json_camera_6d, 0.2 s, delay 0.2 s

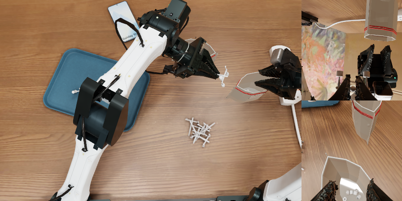R 315 -63 824, -73 -9 68, 40 -86 32, 28. L 170 -72 783, 83 48 27, 39 -86 33, 4. Camera 900, 0 -32 -95
{"right": {"position": [0.315, -0.063, 0.824], "rotation": [-0.555, -0.510, -0.657, 0.403, -0.856, 0.324], "gripper": 0.028}, "left": {"position": [0.170, -0.072, 0.783], "rotation": [-0.393, 0.173, 0.903, 0.387, -0.860, 0.333], "gripper": 0.004}}

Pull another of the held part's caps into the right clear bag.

{"right": {"position": [0.252, -0.063, 0.763], "rotation": [-0.554, -0.488, -0.675, 0.399, -0.867, 0.299], "gripper": 0.028}, "left": {"position": [0.170, -0.072, 0.783], "rotation": [-0.393, 0.173, 0.903, 0.387, -0.860, 0.333], "gripper": 0.000}}
